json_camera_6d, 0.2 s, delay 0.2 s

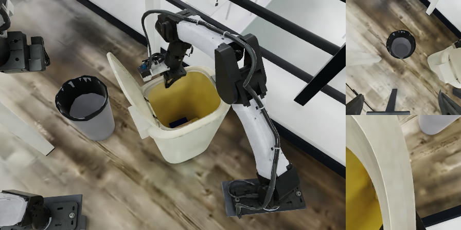R -25 -114 855, -27 59 76, -45 -78 44, 22. L -309 -108 497, -6 -2 100, 100 -8 6, 92. Camera 1080, 3 -45 -89
{"right": {"position": [-0.025, -0.114, 0.855], "rotation": [-0.850, 0.227, -0.475, -0.453, -0.775, 0.440], "gripper": 0.022}, "left": {"position": [-0.309, -0.108, 0.497], "rotation": [-0.076, -0.997, -0.026, 0.995, -0.078, 0.060], "gripper": 0.092}}

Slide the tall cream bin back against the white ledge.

{"right": {"position": [-0.008, -0.142, 0.827], "rotation": [-0.929, -0.148, -0.339, -0.025, -0.890, 0.456], "gripper": 0.000}, "left": {"position": [-0.309, -0.108, 0.497], "rotation": [-0.077, -0.997, -0.026, 0.995, -0.078, 0.060], "gripper": 0.092}}
